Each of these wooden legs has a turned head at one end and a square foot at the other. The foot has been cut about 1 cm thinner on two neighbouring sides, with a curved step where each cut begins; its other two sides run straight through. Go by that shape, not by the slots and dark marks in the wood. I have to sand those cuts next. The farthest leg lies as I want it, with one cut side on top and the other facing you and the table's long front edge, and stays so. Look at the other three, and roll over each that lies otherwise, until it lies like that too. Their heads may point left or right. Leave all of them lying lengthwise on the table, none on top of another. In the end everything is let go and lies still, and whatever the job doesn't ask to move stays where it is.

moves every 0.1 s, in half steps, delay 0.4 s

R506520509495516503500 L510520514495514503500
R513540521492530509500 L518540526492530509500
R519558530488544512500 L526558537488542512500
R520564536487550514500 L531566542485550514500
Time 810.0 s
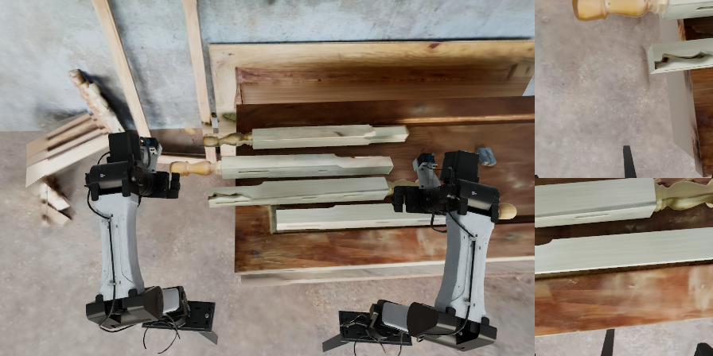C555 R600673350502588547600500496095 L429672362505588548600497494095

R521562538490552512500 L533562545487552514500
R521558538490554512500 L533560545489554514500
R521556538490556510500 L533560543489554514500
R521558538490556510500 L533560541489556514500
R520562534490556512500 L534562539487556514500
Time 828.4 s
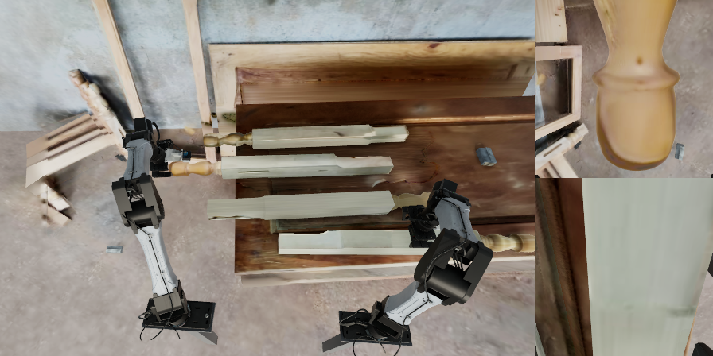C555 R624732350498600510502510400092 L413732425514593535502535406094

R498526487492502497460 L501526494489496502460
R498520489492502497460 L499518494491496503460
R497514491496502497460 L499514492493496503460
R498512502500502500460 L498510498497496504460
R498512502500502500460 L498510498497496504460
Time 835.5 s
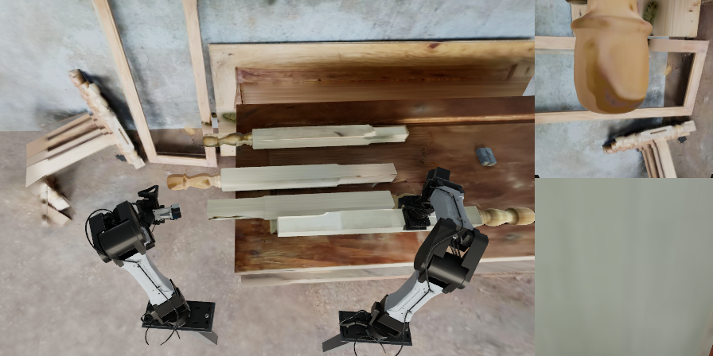C555 R622730363496599516505516401066 L405736392511535593503593464094

R508516512 L507488497
R508514510 L505488497
R508508510 L505488497
R508500510 L504490499
R507496507 L504496499
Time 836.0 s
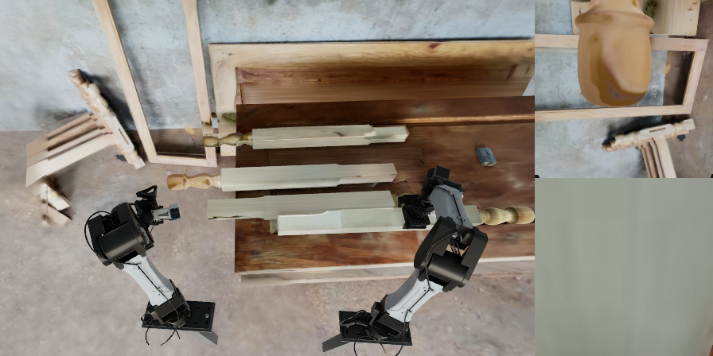C555 R622730364496599515504516401066 L404736391511536593503593464094

R505496505
hold
hold
hold
hold
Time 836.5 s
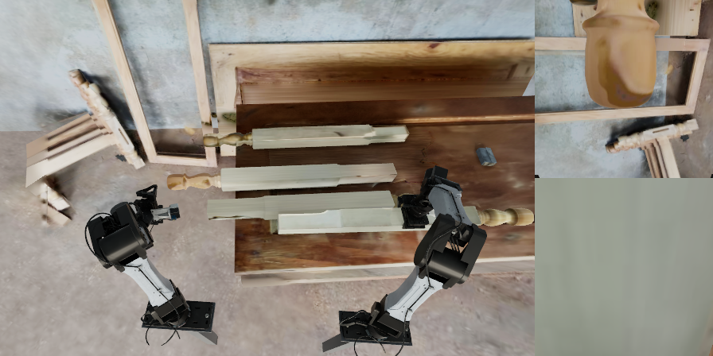C555 R623732365497599515503515401066 L405734391512536593501593464094

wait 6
R499508506504498501490
R502518513508498499490
R502528513510498500490
R500536512514498501490
R499536504518498501490
R498530502522498504490
R498514500528496503490
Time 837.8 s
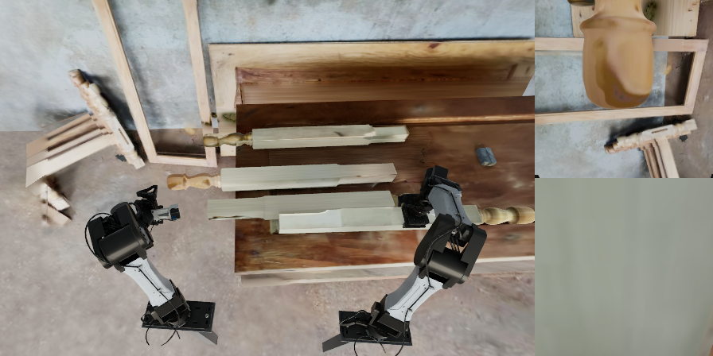C555 R624732366498599517504517401066 L405734391512536593501593463094

R501494504536496502490
R507478507545498500490
R507478505547498500490
R508478510549498501490
R508478514551496501490
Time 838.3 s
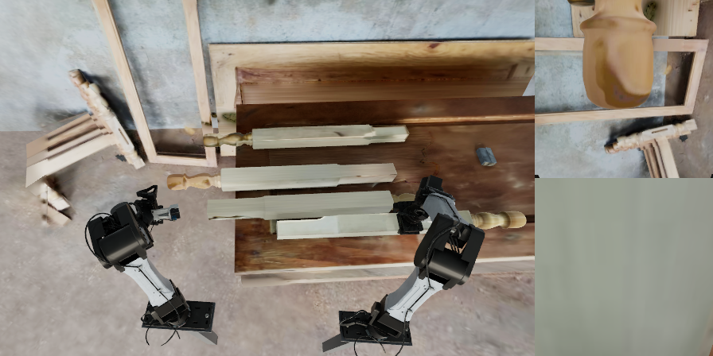C555 R622740364497598521504521402066 L405734391512536593501593464094

R509476518553496501490
R507476519555494500490
R506476521555494500490
R506476521557494500490
R506476523557494500490
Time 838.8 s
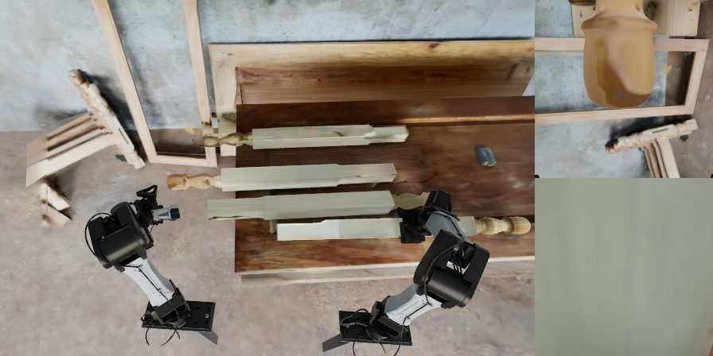C555 R622739360497592538503538408066 L405734391512536593501593464094

R506476523559494501490
R508474524559492499490
R508474524559492499490
R507478519559494499490
R507480518557494498490
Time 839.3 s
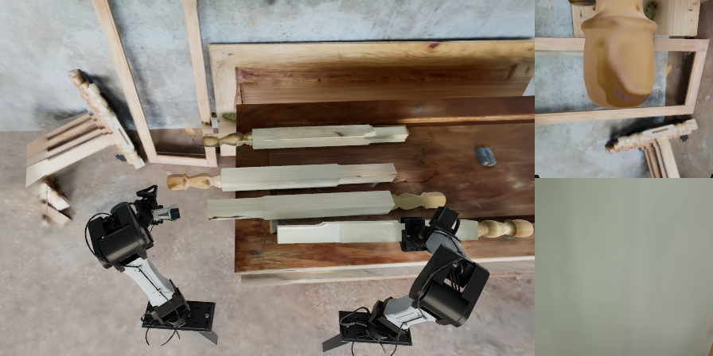C555 R623739356496583556502556417066 L405734391512536593501593464094

R505484515553494499490
R504486513549494499490
R500492510540496501490
R499498508534496502490
R500496510528496501514
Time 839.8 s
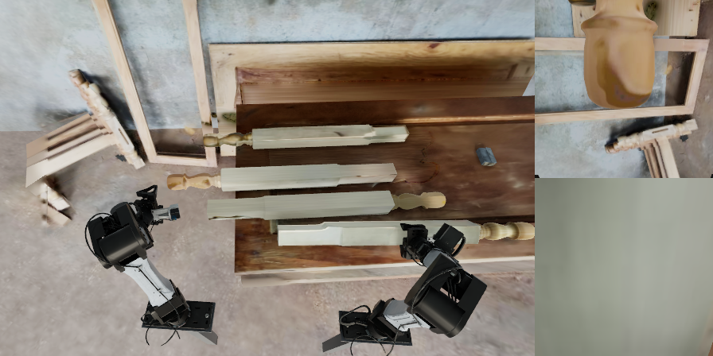C555 R623739354496569572501572431066 L405734391512536593501593464094

R500496512524496500514
R498496512522496502513
R497508504514496501500
R494520497508498501500
R489540484497500508500
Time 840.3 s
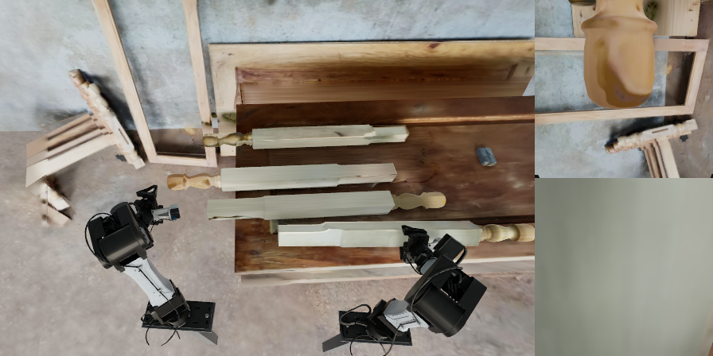C555 R623738354496559580501580441072 L405734391512536593501593464094

R483546460487502514500
R482538444485502516500
R471524426481500517500
R455518413478494520500
R444528417475490524500
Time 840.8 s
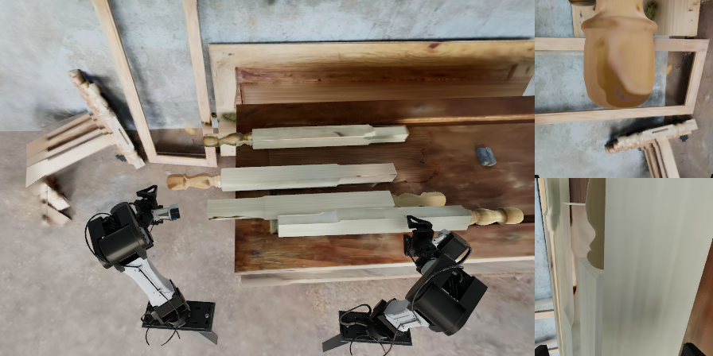C555 R626732358497548588507588452079 L405734391512536593501593464094

R450512420469492525516
R457484423465494522516
R473438436465496512509
R481418446464498508500
R479424462464496508500
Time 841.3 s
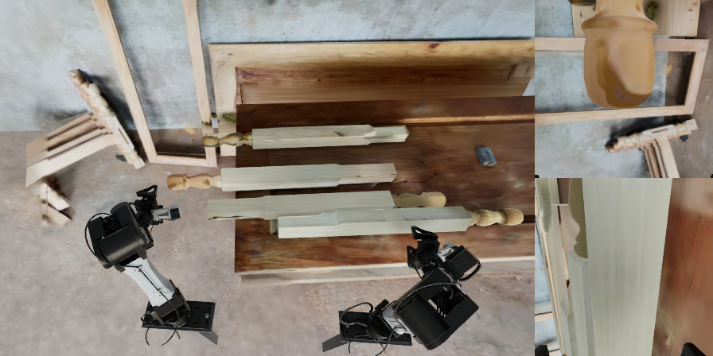C555 R625731346497552585502585448082 L405734391512536593501593464094

R479436470464498508500
R475476471470498511500
R472508473474500511500
R469534472477500514500
R472532477479498513500
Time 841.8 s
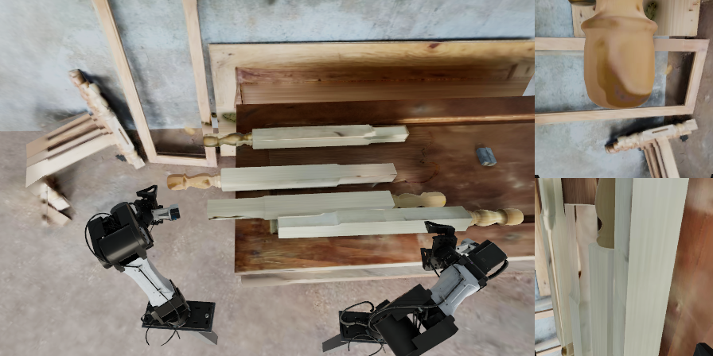C555 R628711341499560580506580441094 L405734391512536593501593464094

R477528482484498509500
R479524484484498507500
R482520487489498506500
R486516489491498506500
R493510493495500503500
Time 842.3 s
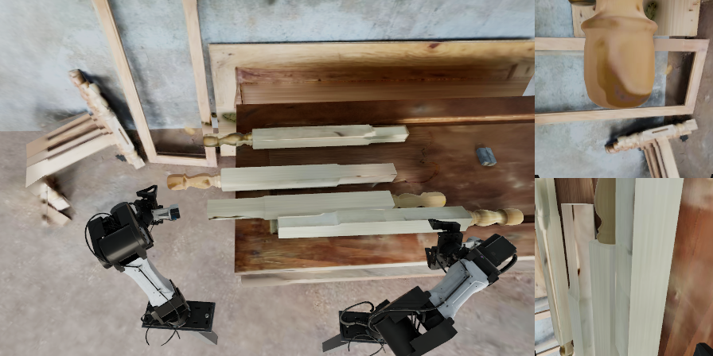C555 R627707339498565576504576435094 L405734391512536593501593464094

R496506497
hold
hold
hold
R511508508490504498500
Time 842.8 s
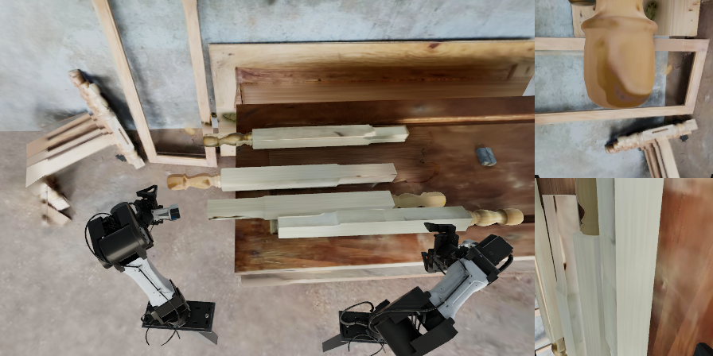C555 R625709338496569572502572431094 L405734391512536593501593464094

R525512517478510496500
R537512533467512494500
R551504546463512489500
R554502552460512487500
R552508550456514486500
R550514548454514486496
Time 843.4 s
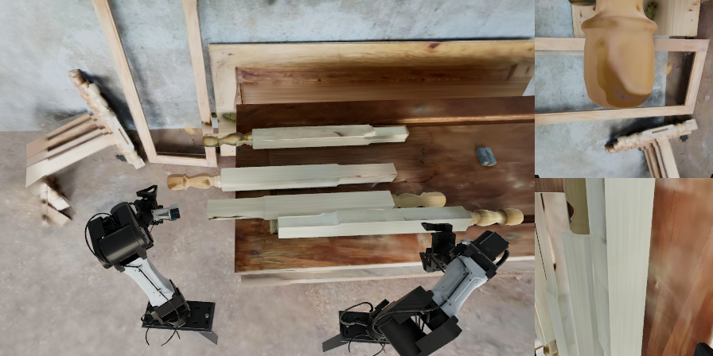C555 R624712339495574567503567426094 L405734391512536593501593464094

R551518544452514485500
R551522542452514487500
R550524540452514487500
R547528535450514487500
R543532530450514485500
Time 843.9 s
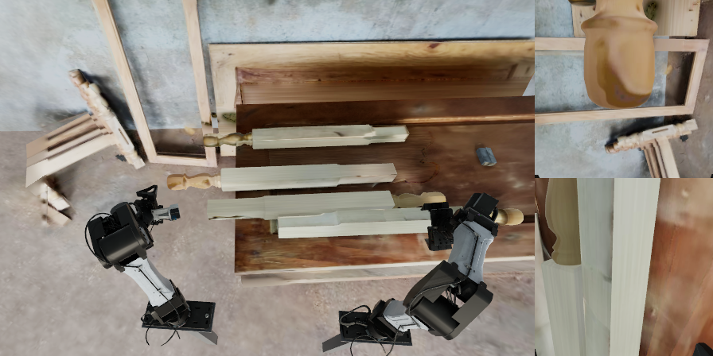C555 R631713352501588547508547412092 L405734391512536593501593464094

R542536526448512484500
R541540520448512486500
R538540513450512487494
R532536504455512488494
R523532494459510489500
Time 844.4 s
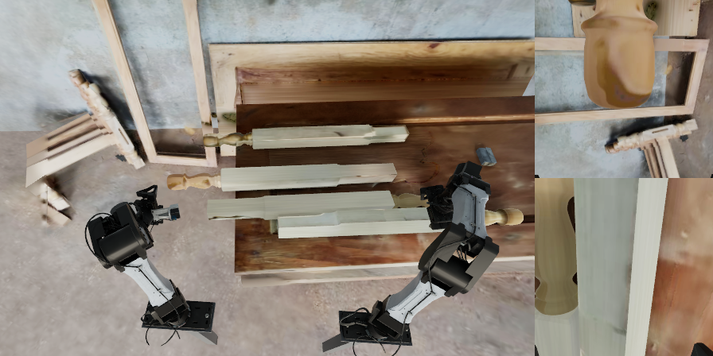C555 R639718365509597521509520402091 L405734391512536593501593464094

R515520486469510492500
R512516488477508494500
R512514490481508494500
R513516496483506493500
R512520500485506495500
